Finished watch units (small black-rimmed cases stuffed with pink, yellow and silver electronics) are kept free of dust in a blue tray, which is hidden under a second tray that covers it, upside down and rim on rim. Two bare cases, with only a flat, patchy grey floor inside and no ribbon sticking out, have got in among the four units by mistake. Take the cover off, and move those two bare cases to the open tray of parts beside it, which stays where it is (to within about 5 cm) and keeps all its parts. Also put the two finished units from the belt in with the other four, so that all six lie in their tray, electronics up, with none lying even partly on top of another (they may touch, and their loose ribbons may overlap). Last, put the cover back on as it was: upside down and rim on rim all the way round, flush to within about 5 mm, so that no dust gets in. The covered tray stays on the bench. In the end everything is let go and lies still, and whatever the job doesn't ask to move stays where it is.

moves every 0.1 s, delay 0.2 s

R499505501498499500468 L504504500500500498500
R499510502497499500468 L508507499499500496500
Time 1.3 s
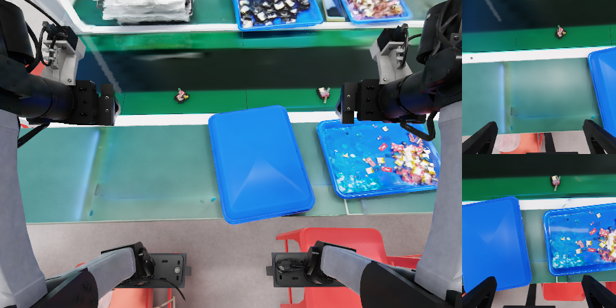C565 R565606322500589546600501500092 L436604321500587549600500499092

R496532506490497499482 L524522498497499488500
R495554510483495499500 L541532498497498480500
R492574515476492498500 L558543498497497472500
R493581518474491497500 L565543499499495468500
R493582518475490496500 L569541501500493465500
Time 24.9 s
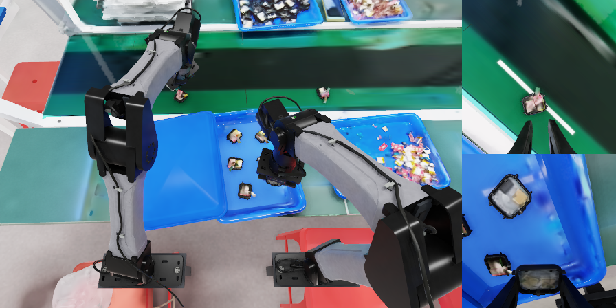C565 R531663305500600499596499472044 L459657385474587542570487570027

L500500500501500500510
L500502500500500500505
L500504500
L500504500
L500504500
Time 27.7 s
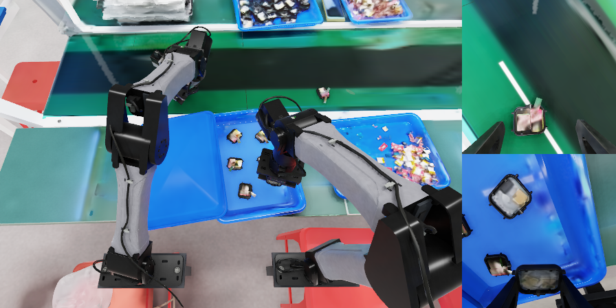C565 R531663305500600499596500472044 L459671388461583541554484583077

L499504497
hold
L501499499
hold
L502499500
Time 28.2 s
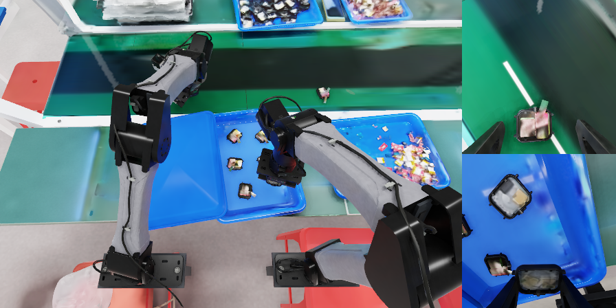C565 R531663305500600499596500472044 L458674387459583538553487584077

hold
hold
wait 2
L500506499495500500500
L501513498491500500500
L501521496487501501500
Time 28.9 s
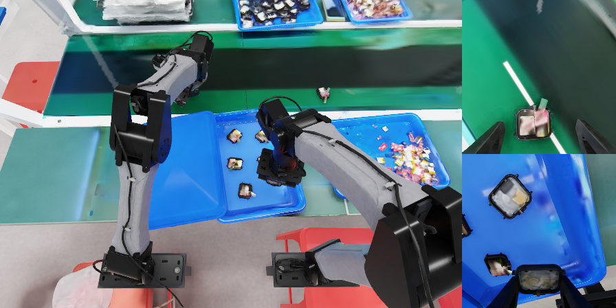C565 R531663305500600499596500472044 L458673387459583538554488584077

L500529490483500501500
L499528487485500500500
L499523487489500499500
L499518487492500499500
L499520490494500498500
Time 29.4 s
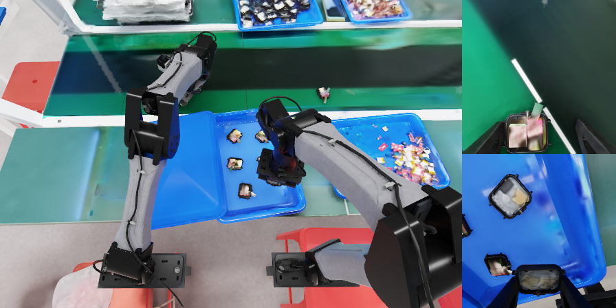C565 R531663305500600499596500472044 L459679389457585530554497584077

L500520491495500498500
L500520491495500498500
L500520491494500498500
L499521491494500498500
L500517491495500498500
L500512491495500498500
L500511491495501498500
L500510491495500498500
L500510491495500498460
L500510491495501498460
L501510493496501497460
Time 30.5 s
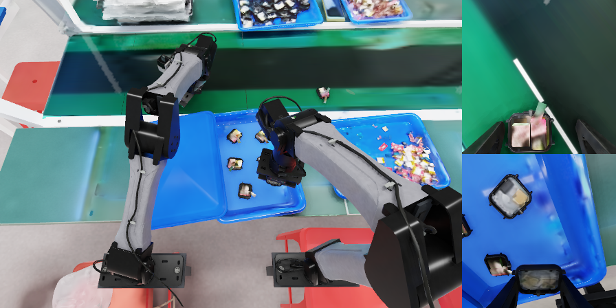C565 R531663305500600499596500472044 L459679388457585529554499584068

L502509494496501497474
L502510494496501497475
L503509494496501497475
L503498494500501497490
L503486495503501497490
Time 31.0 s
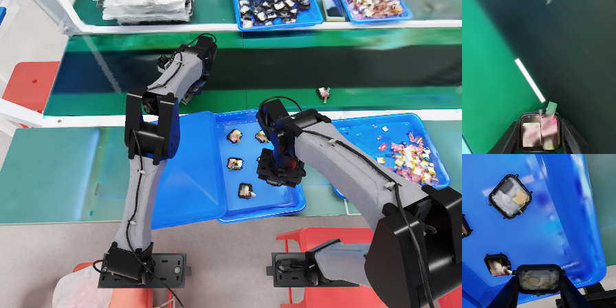C565 R531663305500600499596500472044 L458679388456585528554500584044

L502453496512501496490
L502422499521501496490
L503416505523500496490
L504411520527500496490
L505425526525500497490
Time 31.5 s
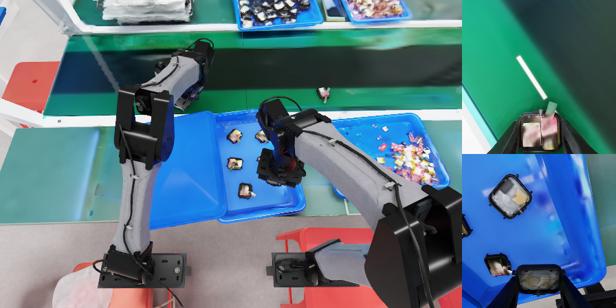C565 R531663305500600499596500472044 L457677380458587527554500584044

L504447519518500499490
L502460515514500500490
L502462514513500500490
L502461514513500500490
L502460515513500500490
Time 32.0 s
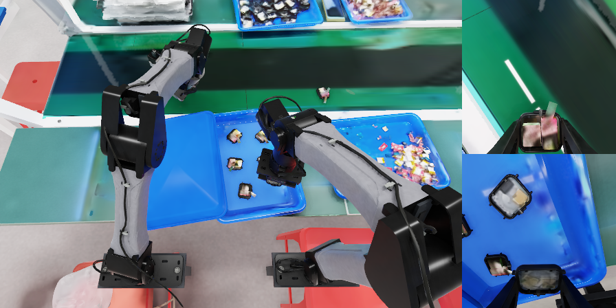C565 R531663305500600499596500472044 L458666383461584537554488583044

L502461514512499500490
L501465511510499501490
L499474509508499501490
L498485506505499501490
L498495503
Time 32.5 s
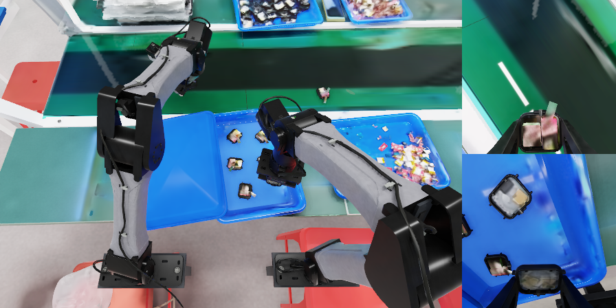C565 R531663305500600499596500472044 L459659385462581544554481582044

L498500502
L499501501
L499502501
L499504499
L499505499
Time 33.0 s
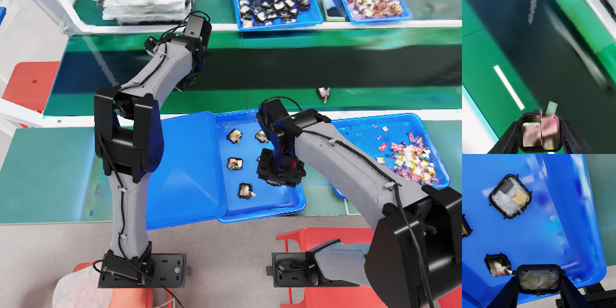C565 R531663305500600499596500472044 L459655387461579547554478581044

L499505499
L499505499
L499505499
L499505499
L500505499
R505500501 L503505495498502501490
R510500502 L507504491498505501490
R532500506 L521505474497515503490
R552499511 L536503458496525504490
R570499513501497500490 L553493446498536504490
R577499513501493500490 L564483447501542502490
R579499513501490500490 L567484446501545501490
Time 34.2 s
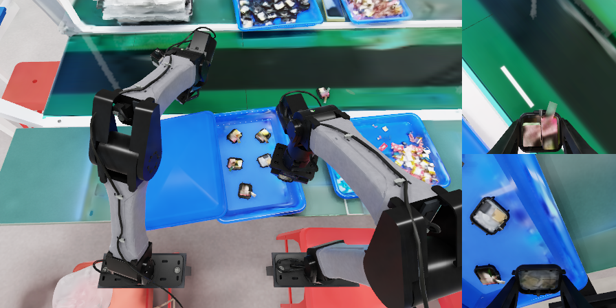C565 R541663308499600499594500466044 L463661376463581546564487576044

R579498516501488499490 L567491445499546502490
R578498519501487499490 L566497443497546502490
R577499520501487499490 L566500439496547503490
R562516516500487499490 L565500437495547503490
R548533512500488499490 L565500435495547503490
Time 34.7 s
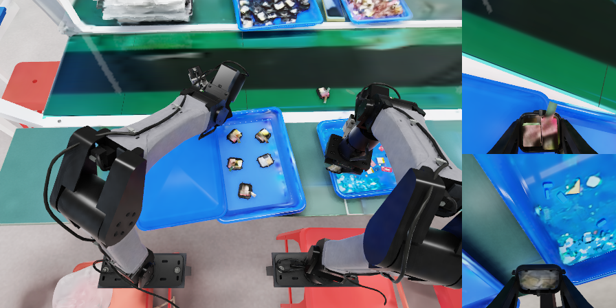C565 R575663315499600499593501464044 L487656353486581558594492533044

R526542506500490499490 L564501433495547503490
R514542505501492498490 L562503431494546504490
R506529501501494498490 L561503429494546504490
R504519499501496498490 L559504428493546504490
R504510499501497499490 L549509432493542505490
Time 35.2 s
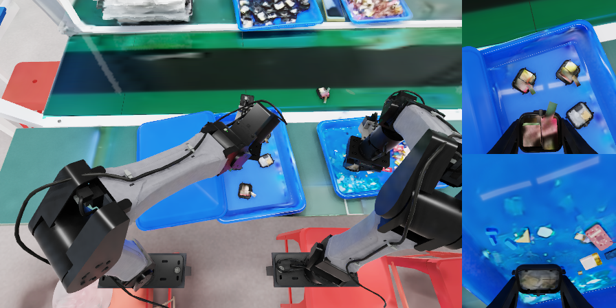C565 R589674319498600499596501471044 L512655329513583554597499477044

R503508497 L541513438492538506490
R501507494499498500522 L525534455493527505490
R501507493498499500522 L514555470494518504490
R500485493498499500518 L505566482494511503490
R500462496 L503567487495508502490
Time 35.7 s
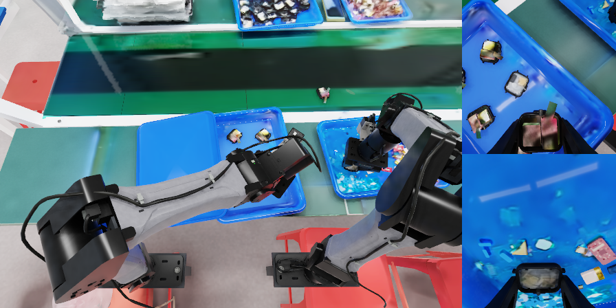C565 R590676320499600501596501473054 L530657309531586542579502438044

R500454497 L508542491496506498490
R500450498 L512521494498506495490
R498463494 L512511493498505495490
R496476490 L507511491497505497490
R496483491 L503513489496505499522
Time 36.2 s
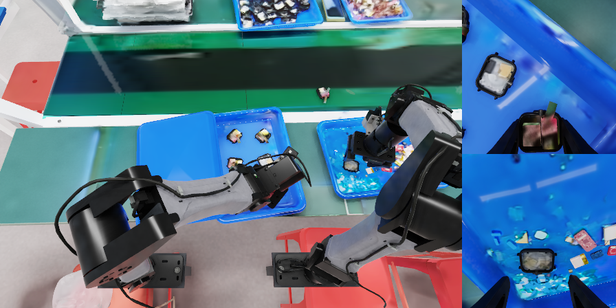C565 R591668321500600501597501474063 L530673307529588539577504436044

R498484494 L501514488496505500522
R499484496 L501515488495505500518
R500486498 L500515488495505500500
R500489498 L500513489496505501500
R500495498 L501508493497503500500
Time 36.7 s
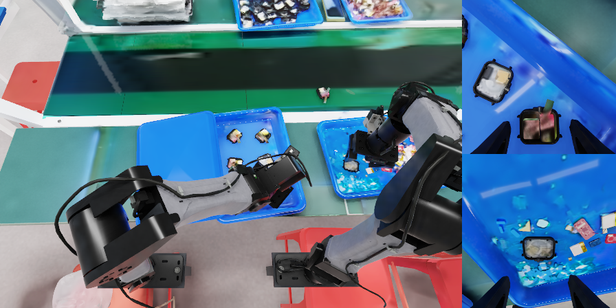C565 R590665319498600499597501474063 L531673307531587539576502435064

L502488496
L500471498
R494501502500498499500 L498447499
R487501503500496499500 L498423500
R464501505500489499500 L485429502499497497527
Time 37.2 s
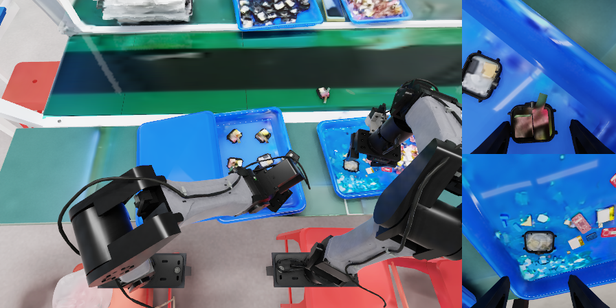C565 R590663318499600499597501474063 L531675305531588535574500433064

R441501507500483500500 L467452502496494497527
R421504506499478501500 L436483500488490498515
R415507503498477501500 L416498502483486497500
R414509501498479501500 L406500501481484495500
R415509500498479501500 L410494498481484491500
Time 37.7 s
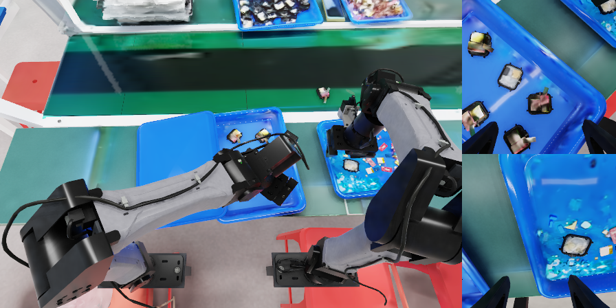C565 R572660322501600501600500497063 L524657307536587533577492437091

R417509501498480501500 L415493495481486489500
R419509502498481500500 L417496492480487489500
R434522505498486500500 L418498488480489488500
R448538506498490500500 L421499485479490487500
R472538505498496500500 L424498483479492486500
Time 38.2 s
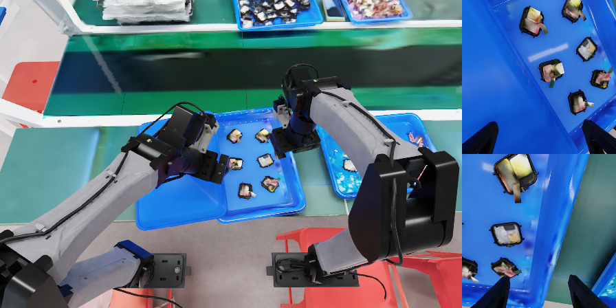C565 R537660323500600501595500532063 L485657314537589526590472466091

R485531507 L428496483479493485500
R492522505 L431493487480493484500
R494519502 L432488490482493484500
R494519500 L440491489484493484500
R495519498 L448494488485494484500
